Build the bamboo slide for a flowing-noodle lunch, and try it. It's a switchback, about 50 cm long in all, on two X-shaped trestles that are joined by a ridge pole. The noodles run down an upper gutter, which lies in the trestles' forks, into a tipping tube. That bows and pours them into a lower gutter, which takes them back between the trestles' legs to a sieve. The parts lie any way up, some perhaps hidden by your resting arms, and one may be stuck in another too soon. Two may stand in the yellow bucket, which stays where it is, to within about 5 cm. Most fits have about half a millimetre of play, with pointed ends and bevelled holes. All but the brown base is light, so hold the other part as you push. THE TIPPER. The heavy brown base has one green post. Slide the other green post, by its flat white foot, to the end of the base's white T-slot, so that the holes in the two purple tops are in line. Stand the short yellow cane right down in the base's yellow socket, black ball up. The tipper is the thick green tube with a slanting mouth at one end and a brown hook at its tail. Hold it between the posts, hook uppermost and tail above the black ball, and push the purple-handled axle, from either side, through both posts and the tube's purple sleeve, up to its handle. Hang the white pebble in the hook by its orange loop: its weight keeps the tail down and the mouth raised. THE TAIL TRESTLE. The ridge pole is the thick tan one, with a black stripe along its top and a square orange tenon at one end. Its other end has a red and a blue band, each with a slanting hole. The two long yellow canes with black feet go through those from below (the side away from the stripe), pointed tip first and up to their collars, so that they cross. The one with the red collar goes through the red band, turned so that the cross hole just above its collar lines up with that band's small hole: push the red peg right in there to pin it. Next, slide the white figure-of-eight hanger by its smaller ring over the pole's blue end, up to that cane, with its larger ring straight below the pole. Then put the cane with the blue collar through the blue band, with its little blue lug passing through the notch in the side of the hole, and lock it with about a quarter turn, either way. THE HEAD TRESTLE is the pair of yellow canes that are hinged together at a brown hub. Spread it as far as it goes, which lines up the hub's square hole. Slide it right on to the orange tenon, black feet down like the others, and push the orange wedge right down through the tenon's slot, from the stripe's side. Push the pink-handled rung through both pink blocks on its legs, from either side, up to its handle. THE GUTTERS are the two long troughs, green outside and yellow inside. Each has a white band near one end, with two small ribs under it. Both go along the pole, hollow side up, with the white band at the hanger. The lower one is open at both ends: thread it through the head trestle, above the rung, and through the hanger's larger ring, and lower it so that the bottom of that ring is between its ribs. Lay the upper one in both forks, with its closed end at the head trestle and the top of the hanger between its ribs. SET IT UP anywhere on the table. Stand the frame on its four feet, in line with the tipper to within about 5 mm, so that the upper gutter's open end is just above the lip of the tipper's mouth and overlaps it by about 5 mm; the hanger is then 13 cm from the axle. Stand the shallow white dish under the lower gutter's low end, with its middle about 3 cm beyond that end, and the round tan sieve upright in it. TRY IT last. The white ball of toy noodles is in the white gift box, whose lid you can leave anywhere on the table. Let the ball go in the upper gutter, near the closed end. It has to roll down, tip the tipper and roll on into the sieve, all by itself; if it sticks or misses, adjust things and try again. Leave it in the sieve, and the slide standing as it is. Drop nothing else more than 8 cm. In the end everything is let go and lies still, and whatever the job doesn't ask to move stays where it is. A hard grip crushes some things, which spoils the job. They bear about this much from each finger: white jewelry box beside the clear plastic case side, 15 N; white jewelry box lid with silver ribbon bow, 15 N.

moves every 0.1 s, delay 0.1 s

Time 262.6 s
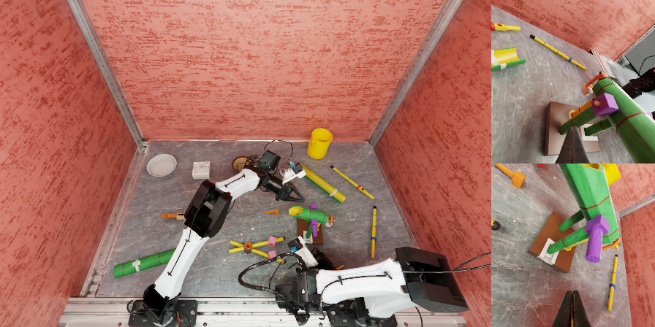C551 R559695322529546584569429515000 L554697366588531463484446417000

R500531512494502489500
R495534514495501493500
R493530513496499497500
R495523510498498498500
